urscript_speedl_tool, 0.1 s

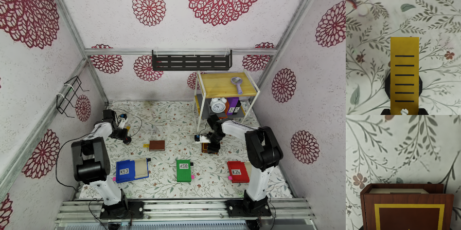R 226 858 452, -16 99 -1, 13 3 99, 66. L -302 802 504, 9 92 37, 97 -1 -23, 23. Camera 880, 0 77 64, 100 0 0

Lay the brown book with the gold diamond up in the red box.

speedl(in_tool([-0.093, -0.036, -0.072, -0.18, 0.00, 0.80]), a=5) # right
rq_move(104) # right
speedl(in_tool([0.000, 0.000, 0.000, 0.00, 0.00, 0.00]), a=5) # left
rq_move(223) # left
